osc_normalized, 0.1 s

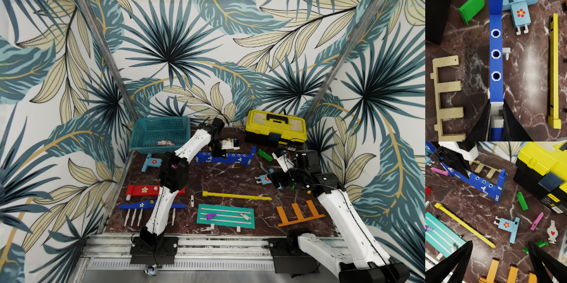R 264 -237 221, 58 25 -78, 49 -86 9, 92. L 420 -14 118, 1 -48 -88, -100 1 -2, 18. Camera -114 68 893, 63 -1 -78, 0 -100 2

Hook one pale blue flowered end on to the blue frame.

[-0.016, -0.043, 0.010, 0.013, 0.019, -0.064, -0.99, 0.000, 0.000, 0.000, 0.000, 0.000, 0.000, 1.00]
